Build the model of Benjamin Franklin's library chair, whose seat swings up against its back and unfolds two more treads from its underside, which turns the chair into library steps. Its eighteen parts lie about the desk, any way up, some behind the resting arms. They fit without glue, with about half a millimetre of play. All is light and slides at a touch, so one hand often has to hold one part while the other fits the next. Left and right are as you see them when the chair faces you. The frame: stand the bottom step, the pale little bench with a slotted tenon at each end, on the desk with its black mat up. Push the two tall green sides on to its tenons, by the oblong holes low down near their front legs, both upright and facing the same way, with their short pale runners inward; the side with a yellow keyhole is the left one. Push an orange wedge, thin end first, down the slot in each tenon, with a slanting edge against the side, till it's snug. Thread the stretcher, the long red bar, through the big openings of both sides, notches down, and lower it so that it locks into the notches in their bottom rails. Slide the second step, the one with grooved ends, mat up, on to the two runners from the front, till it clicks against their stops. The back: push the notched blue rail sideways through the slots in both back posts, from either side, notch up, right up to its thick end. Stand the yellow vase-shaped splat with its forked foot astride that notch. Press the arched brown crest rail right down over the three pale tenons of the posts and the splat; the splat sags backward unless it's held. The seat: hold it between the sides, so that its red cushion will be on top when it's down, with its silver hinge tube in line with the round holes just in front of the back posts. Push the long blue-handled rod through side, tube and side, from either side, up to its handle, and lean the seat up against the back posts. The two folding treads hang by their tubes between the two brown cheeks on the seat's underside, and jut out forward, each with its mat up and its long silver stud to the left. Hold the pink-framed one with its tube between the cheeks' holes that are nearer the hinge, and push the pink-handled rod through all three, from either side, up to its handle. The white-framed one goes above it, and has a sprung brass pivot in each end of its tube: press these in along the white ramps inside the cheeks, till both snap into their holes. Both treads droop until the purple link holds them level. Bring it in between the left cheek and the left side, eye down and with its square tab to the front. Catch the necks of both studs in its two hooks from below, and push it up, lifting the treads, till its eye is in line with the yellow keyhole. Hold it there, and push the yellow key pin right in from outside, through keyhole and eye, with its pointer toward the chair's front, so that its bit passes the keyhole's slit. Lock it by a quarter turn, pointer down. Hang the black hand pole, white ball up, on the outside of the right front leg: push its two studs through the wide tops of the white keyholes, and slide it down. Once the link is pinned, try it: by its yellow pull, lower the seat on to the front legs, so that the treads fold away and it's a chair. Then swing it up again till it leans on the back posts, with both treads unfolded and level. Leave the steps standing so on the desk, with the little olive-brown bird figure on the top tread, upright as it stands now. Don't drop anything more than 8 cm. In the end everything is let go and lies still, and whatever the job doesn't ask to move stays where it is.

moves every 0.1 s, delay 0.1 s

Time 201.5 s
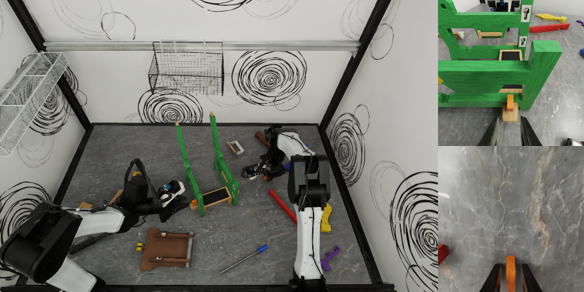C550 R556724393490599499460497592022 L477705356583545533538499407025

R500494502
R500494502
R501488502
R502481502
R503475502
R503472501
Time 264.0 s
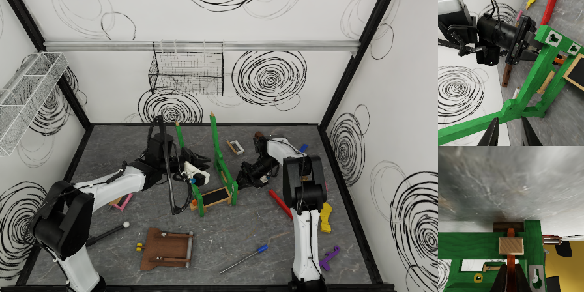C550 R519710374431565470540499408007 L497680381585540534479585452026

R504514500500499496494
R504513500500498496494
R504513500500498495494
R504513500500498495494
R503507501500499497494
R501501503501499499494
R501499503
R501497503501500499494
R501497503501500499520
R501497503501500499520
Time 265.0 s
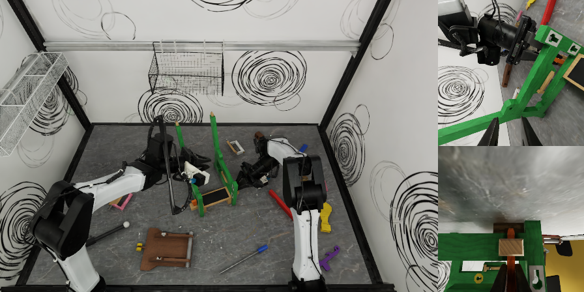C550 R519710374430565469539499408009 L497680381585540534479585452026

R501497503501499499516
R500497503
R500496503
R501495503
R504491504
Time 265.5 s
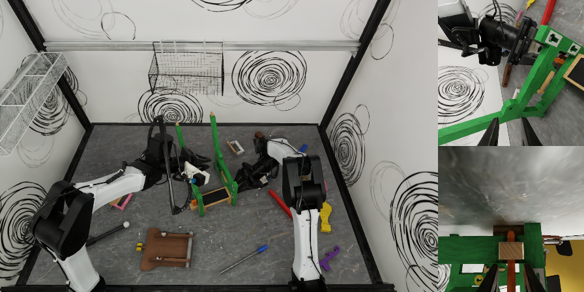C550 R519711374430565469539498408026 L497680381585540534479585452026

R507489505
R511485506
R513483505
R516483505
R517484503
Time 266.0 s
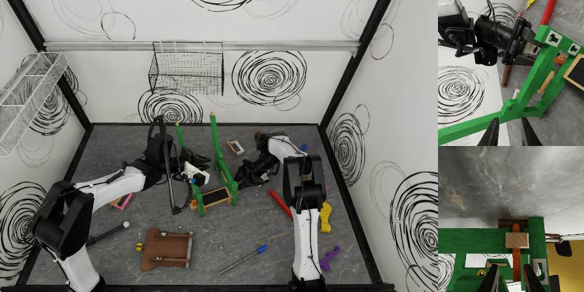C550 R520708376430565470540500408026 L497680381585540534479585452026

R515486501
R512488499
R509490498
R506492498
R505493499
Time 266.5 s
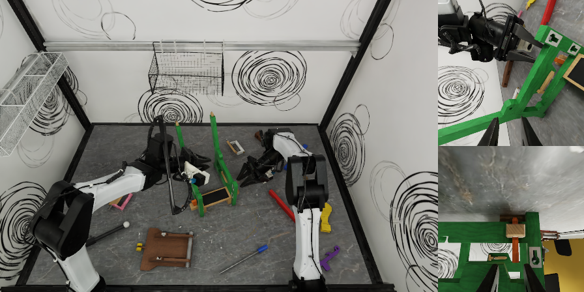C550 R523705377430565470540499408026 L497680381585540534479585452026

R505494500
R505494500
R505494500
R505494500
R505494500
R505494500
R504495500
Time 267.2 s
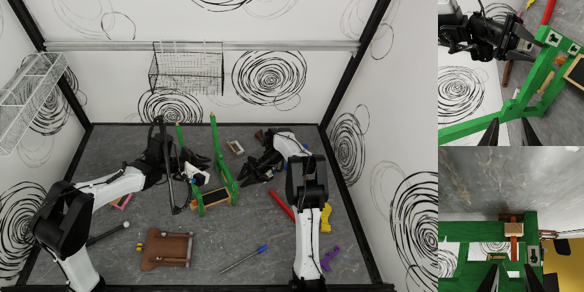C550 R524705377431565469540499408026 L497680381585540534479585452026

R503497500
R501498500
R500498500
R500498500
hold
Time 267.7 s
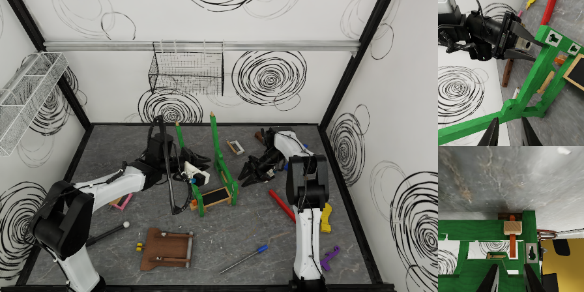C550 R524704377431566469541499409026 L497680381585540534479585452026

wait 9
R500498500
R500498499500501500500
R500498499
hold
hold
hold
hold
hold
hold
R500498500
R500497501
R500497502
R500497502
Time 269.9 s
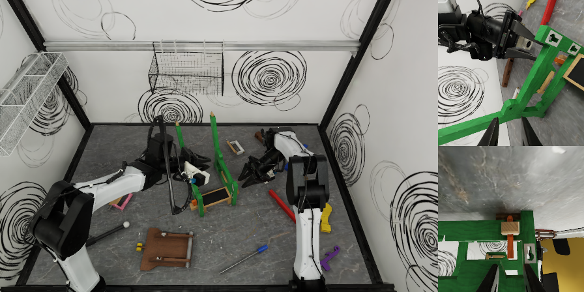C550 R525704376431565468540498409026 L497680381585540534479585452026

R500498502
R500498502
R500498502
R500498502
R500498502
R500498502
R500498501
R500498501
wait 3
R505498500505497501512
R509497499511495502512
R518496497520490502507
R523495496527486502500
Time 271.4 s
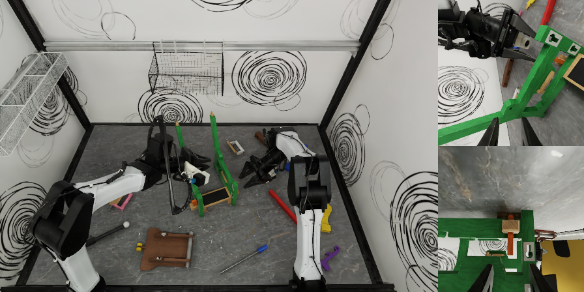C550 R526703376431566471541502409038 L497680381585540534479585452026

R530496496535481501500
R533498496541477499500
R536501494544473497500
R536502494546471495500
R536505494547469492500
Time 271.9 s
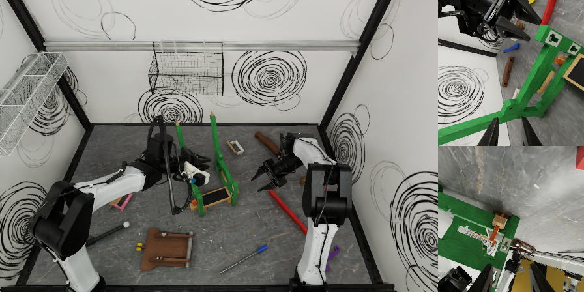C550 R538699371435574486557536426038 L497680381585540534479585452026

R536506493547468490500
R536508492546467487500
R536508492545467484500
R536510491544466481500
R535510491543466479500
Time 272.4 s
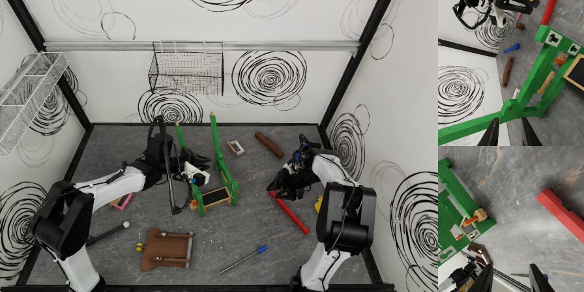C550 R552700362445583507579555473038 L497680381585540534479585452026

R535512490541465476500
R534513490539465474500
R532513491535466473500
R531513492532467472500
R527512494528470473500
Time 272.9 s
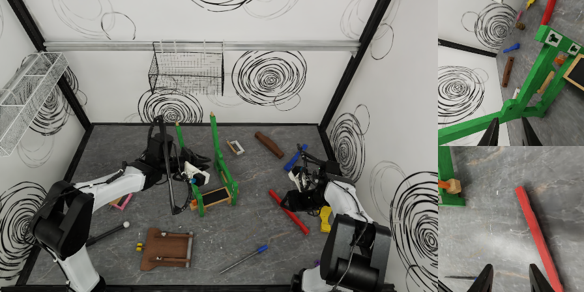C550 R564704352461588528591533524038 L497680381585540534479585452026

R524512495524473475500
R517515502519478479500
R511519508515483483500
R505520513510488489500
R502518516507492492500
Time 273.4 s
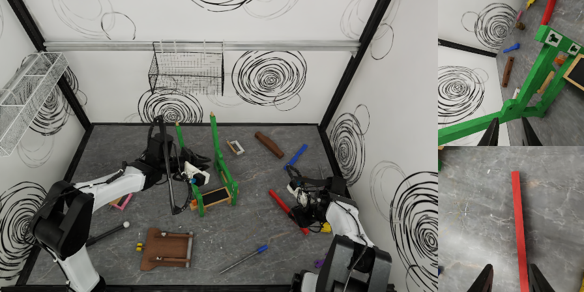C550 R570710347473588539587504550038 L497680381585540534479585452026

R502511516505495495500
R501508512503496496500
R500506508502497498500
R499506506502497498500
R498506505501497499500
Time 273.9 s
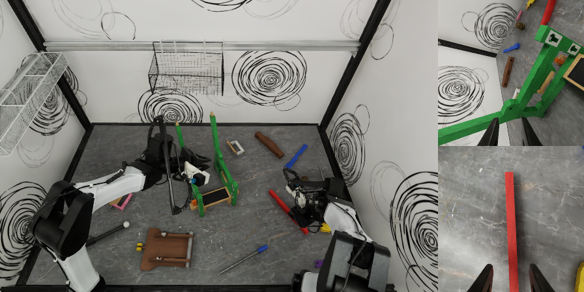C550 R572713350476587543585498552038 L497680381585540534479585452026

R498506504501497499500
R498506505501497499500
R498506505501497499500
R498506504500497499500
R498506504500497499500
